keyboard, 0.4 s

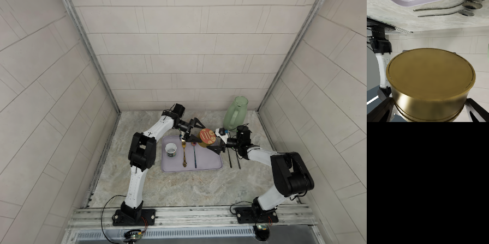R 164 735 480, -92 25 29, -29 4 -96, 89. L 108 691 496, 92 28 -27, 29 -1 96, 91. Camera 891, 1 76 65, 100 -1 0

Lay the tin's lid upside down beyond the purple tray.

R> f1 s1 x4 L> d1 x2
